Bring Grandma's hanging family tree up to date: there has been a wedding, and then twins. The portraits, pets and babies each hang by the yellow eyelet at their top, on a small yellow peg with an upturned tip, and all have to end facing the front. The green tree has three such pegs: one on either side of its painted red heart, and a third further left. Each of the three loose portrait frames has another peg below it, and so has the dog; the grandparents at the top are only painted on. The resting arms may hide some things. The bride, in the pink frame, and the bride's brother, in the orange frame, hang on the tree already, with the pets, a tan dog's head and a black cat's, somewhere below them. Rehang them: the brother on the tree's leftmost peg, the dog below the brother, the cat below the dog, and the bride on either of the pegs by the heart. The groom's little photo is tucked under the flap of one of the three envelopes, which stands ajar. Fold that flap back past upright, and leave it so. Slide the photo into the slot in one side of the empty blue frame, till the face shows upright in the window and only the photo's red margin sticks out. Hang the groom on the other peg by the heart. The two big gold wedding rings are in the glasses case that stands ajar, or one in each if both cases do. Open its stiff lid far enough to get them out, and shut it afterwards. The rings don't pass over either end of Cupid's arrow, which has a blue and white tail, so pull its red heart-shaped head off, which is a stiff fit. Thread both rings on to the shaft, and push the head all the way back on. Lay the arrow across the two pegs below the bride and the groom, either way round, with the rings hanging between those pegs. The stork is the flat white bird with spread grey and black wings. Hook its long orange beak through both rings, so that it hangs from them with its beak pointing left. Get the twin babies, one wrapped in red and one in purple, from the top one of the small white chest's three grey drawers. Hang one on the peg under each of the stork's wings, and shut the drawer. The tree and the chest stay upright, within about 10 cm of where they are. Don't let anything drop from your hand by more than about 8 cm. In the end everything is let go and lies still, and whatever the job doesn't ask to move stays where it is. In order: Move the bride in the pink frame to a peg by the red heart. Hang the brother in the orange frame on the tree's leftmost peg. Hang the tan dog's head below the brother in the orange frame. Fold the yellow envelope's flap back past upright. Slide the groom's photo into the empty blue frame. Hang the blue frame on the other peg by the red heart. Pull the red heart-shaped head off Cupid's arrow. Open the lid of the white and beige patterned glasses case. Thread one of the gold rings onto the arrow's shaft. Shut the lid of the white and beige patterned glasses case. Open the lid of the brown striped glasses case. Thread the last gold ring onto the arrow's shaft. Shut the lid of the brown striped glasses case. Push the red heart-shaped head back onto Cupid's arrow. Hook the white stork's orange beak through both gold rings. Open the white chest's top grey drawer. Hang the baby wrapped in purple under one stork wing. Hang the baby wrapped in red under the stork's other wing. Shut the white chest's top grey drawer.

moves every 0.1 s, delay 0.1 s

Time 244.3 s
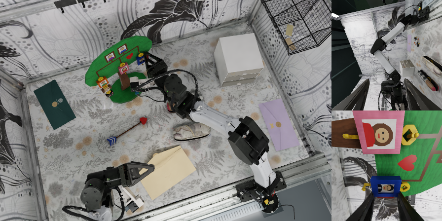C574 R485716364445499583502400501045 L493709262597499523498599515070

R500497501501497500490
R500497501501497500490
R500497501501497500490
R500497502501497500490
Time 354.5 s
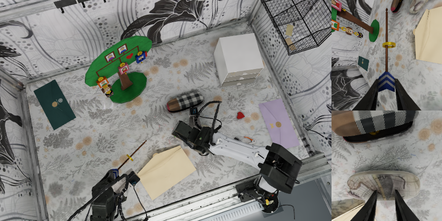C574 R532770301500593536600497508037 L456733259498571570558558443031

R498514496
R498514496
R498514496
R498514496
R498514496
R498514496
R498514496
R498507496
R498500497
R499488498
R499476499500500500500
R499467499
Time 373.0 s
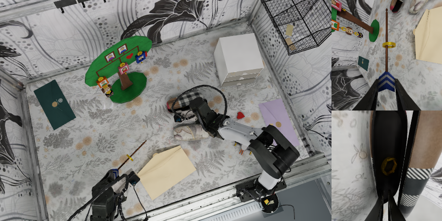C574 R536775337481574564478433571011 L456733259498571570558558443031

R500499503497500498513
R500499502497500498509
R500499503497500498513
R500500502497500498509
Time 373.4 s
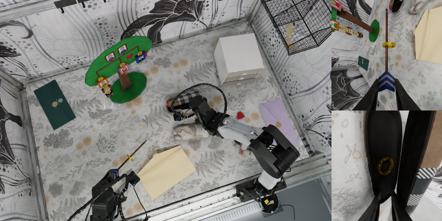C574 R535774339482574565479433571025 L456733259498571570558558443031

R500499503497499498513
R500500502497499498509
R500499502497499498513
R500499502497499498509
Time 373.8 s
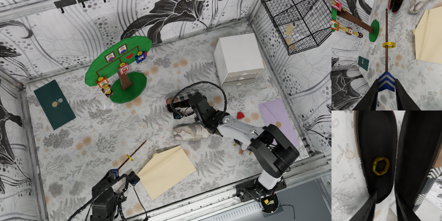C574 R535773340482574564479433571041 L456733259498571570558558443031

R500499503497499498513
R500499503498499499509
R500500501498499498505
R501502500497499498500
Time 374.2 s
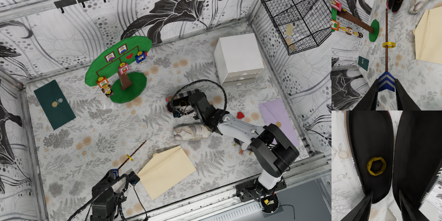C574 R534772341482574564479433571055 L456733259498571570558558443031

R501501500498500498500
hold
hold
hold
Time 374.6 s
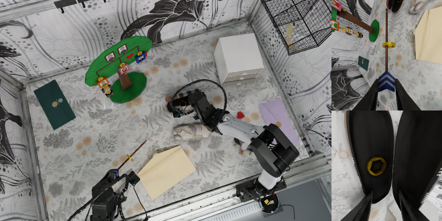C574 R534772341482575564478434571055 L456733259498571570558558443031

hold
hold
hold
hold
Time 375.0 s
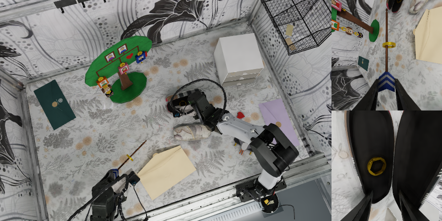C574 R534772341483575563478434572055 L456733259498571570558558443031

hold
R500499501500500500487
R499498502500500500487
R499498502501500500492
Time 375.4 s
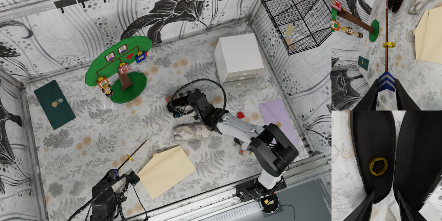C574 R535773341483577562477436573046 L456733259498571570558558443031

R498495504
R499491501
R500487497
R501482493
R502477490502500502500
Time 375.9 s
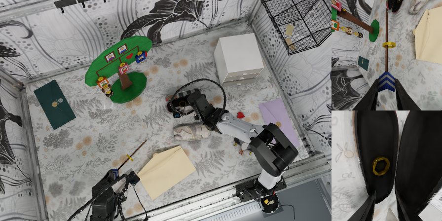C574 R535773340484577561476437574042 L456733259498571570558558443031

R503469486503500502500
R503463485504501503500
R501457485505501504500
R498453487506501506500
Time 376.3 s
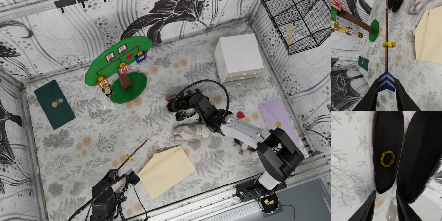C574 R538769335486580558474440576042 L456733259498571570558558443031

R497461493506502506500
R495471498506502506500
R494479503506502506500
R492479505507501506500
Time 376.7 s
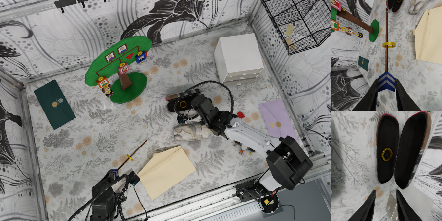C574 R539764332487581558473441576042 L456733259498571570558558443031

R491478506508501507500
R490477507508501507500
R490478507508501507500
R490478506508501507500
R490477507508501507500
R490478507508501507500
R490478506508501507500
R490477507508501507500
R490477507508501507500
R490477507508501507500
R490477507508501507500
R489477507508501507500
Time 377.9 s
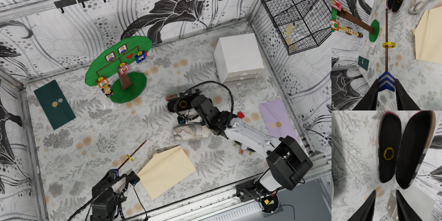C574 R540764331488581557473442577042 L456733259498571570558558443031

R490478507508501507500
R490478507507501508500
R490479507507501508500
R490479507507501508500
R490479507507501507500
R490479507507501507500
R490479507507501507500
R490479507507501507500
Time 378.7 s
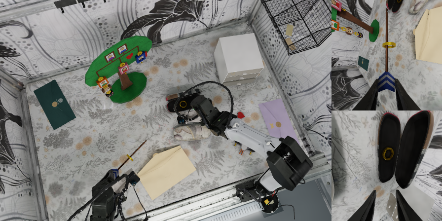C574 R540764331488581558473441576042 L456733259498571570558558443031

R490479507507501507500
R491481507507501507500
R493486506505500505500
R496492505503500503500
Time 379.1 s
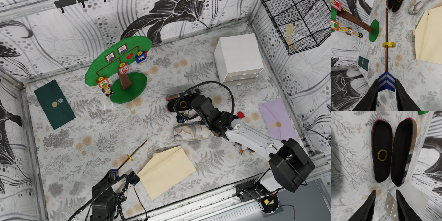C574 R538760332485577561477437574042 L456733259498571570558558443031

R498497503
R499498502
R499498502
R498499501500503503505
R498500499499506505505
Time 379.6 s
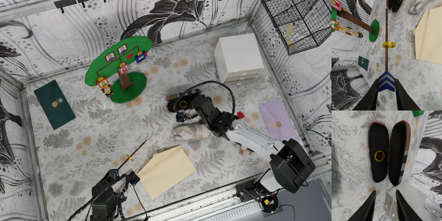C574 R538759333484577562478436573043 L456733259498571570558558443031

R496501497498511509500
R495502496496515511500
R495503495495519514500
R495505495494521515500
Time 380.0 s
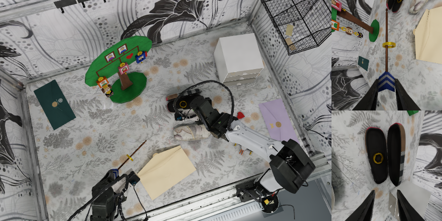C574 R537759332484576563487435575046 L456733259498571570558558443031

R495506496494523515500
R494507497493523515500
R495508499492524514500
R496511500491524514500
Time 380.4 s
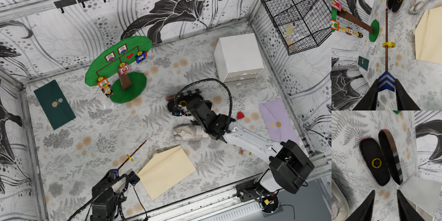C574 R534758330484576563516439578046 L456733259498571570558558443031

R496512500491524514500
R496513499491524514500
R494512499491523514500
R494512500492523513500
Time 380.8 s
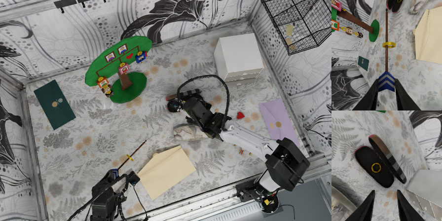C574 R532759330486577562539447575046 L456733259498571570558558443031

R494511501492523513500
R494512501492523513500
R495512501491523514500
R495513501491524514500
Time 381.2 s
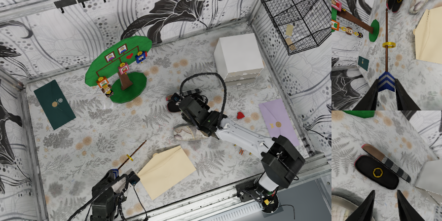C574 R529760330487579560565461566046 L456733259498571570558558443031

R494514501491523514500
R493515500491523514500
R492516499491522514500
R492516498490522514500
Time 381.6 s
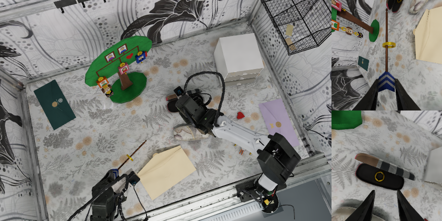C574 R527760331488580559581474552046 L456733259498571570558558443031

R494514498492516510500
R495515498492516509500
R495515497492516509500
R495516498493514509500
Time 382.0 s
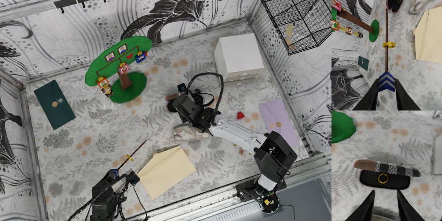C574 R525762331488581557593489535046 L456733259498571570558558443031

R496515497493512507500
R498514498495508504500
R498513498496505501500
R498512498496502499500
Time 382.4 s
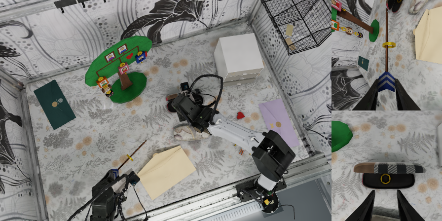C574 R524763331488582556597498525046 L456733259498571570558558443031

R499511499497500499500
R500511499497500498500
R500511499497500498500
R500511499497500498500
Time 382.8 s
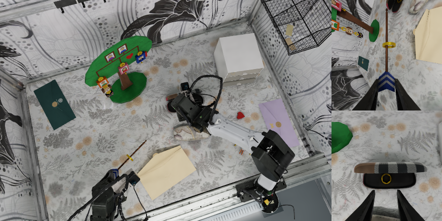C574 R523763330488582555597499523046 L456733259498571570558558443031

R500511499497499498500
R500511499497499497500
R500511499497499497500
R501511499498499497500
R501511499498499497500
R501512499498499497500
R501512499498499497500
R501511499498499497500
R501512499497499497500
R501512499497499497500
R501511499498499497500
R501511499498499497500
R501512499498499497500
R501512499498499497500
R501512499497499497500
R501512499497499497500
R501511499498499497500
R501512499498499497500
R501511499498499497500
R501511499498499497500
R501511499498499497500
R501511499498499497500
R501511499498499497500
R501511499498499497500
R500508500
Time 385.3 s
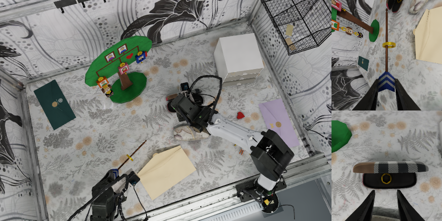C574 R523764330488583554597499523046 L456733259498571570558558443031

R500504500
hold
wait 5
R499508505
R497514508
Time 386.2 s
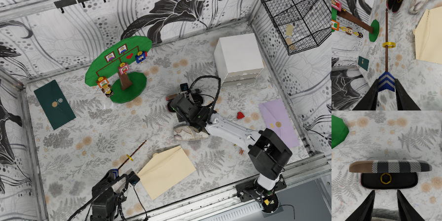C574 R523766330489584554597498523046 L456733259498571570558558443031

R498514508
R496513509
R496508511
R496508513502501503500
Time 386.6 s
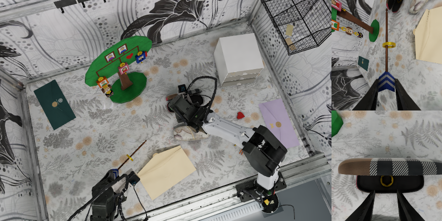C574 R523771331490585552597496525046 L456733259498571570558558443031

R498507513501501503500
R498504512501501503500
R498502512502501503500
R497502512502501502500
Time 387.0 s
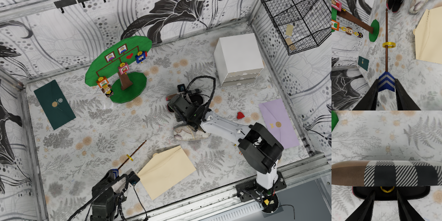C574 R522774332490585552597497525046 L456733259498571570558558443031

R498504512
R499504511
R500502509
R500499507
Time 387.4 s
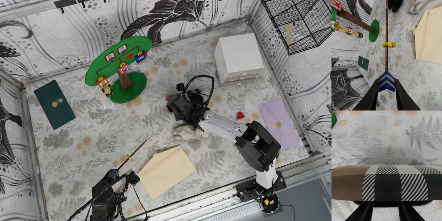C574 R521776334490585552597496525046 L456733259498571570558558443031

R500497507502501502500
R501497507
R501498506
R501498506
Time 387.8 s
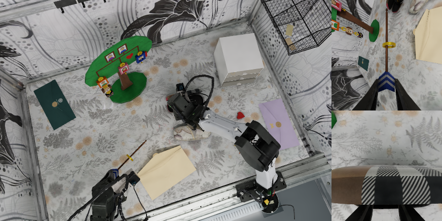C574 R521776334490585552597497525046 L456733259498571570558558443031

R501498506
R502498506
R502498505
R502498505
R502498505
R502498505
R502498505
R502499505
R501499503
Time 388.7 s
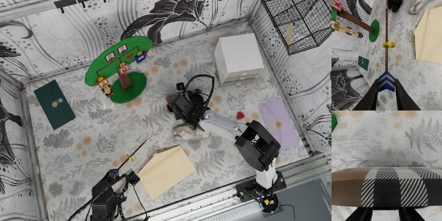C574 R521776335489584553597497524046 L456733259498571570558558443031

hold
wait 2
R500503500
R501506500
R501506499499500500460
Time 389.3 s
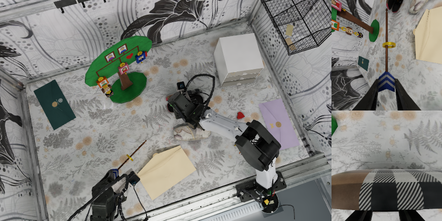C574 R521776336489584553597498524046 L456733259498571570558558443031

R502506499499500500460
R503507498499500499474
R504508497
R504508497
